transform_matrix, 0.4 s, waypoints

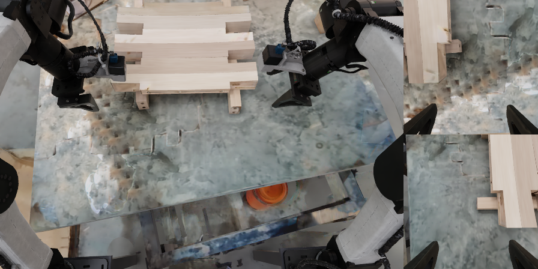R 382 -189 162, -1 58 -81, 100 0 -1, 82. L 385 216 160, 0 -28 -96, -100 1 0, 82. Camera 56 6 723, 36 -4 -93, -4 -100 3
right matrix: 0.005 1.000 -0.007 0.382 0.813 0.000 0.583 -0.189 0.583 -0.009 -0.813 0.162; gripper: 0.082
left matrix: -0.008 -1.000 -0.002 0.385 -0.961 0.009 -0.277 0.216 0.277 -0.001 -0.961 0.160; gripper: 0.082

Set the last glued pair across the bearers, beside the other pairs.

right matrix: 0.010 1.000 -0.003 0.382 0.807 -0.006 0.590 -0.189 0.590 -0.008 -0.807 0.161; gripper: 0.083
left matrix: -0.006 -1.000 -0.014 0.385 -0.963 0.010 -0.269 0.216 0.269 0.012 -0.963 0.158; gripper: 0.083
